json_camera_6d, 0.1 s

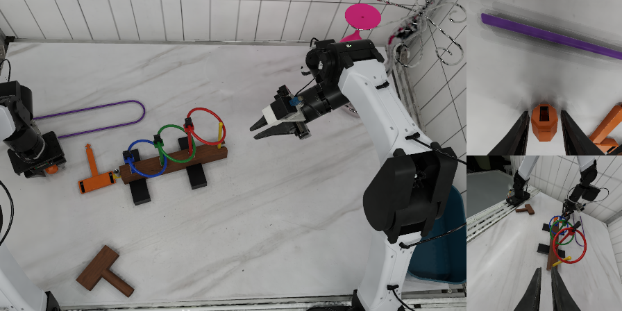R 48 -47 725, -86 43 26, -41 -90 14, 16. L -433 29 880, -5 43 90, 87 -43 25, 42. Camera 849, 6 -42 -90
{"right": {"position": [0.048, -0.047, 0.725], "rotation": [-0.293, -0.012, -0.956, -0.409, -0.902, 0.137], "gripper": 0.016}, "left": {"position": [-0.433, 0.029, 0.880], "rotation": [-0.496, -0.796, 0.348, 0.867, -0.430, 0.251], "gripper": 0.042}}

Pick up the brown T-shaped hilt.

{"right": {"position": [0.048, -0.046, 0.725], "rotation": [-0.293, -0.012, -0.956, -0.410, -0.902, 0.136], "gripper": 0.016}, "left": {"position": [-0.432, 0.017, 0.857], "rotation": [-0.495, -0.796, 0.347, 0.867, -0.429, 0.253], "gripper": 0.043}}
